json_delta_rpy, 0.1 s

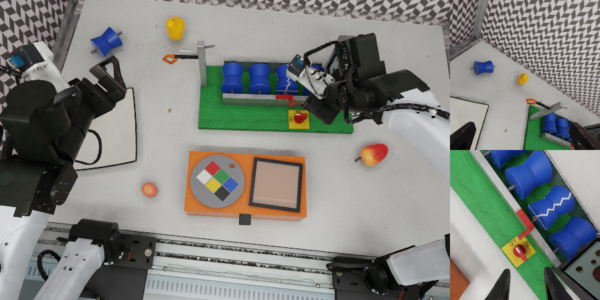R 369 -117 135, 37 32 -87, 84 -52 17, 34. L 288 309 293, 94 4 -34, 22 -83 52, 92. Camera -11 50 799, 33 2 -94, 10 -99 1

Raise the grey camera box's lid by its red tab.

{"right": {"position": {"x": 4.9, "y": -6.3, "z": 8.0}, "rotation": {"roll": 2.6, "pitch": -2.4, "yaw": -6.6}, "grip": 0.55}}
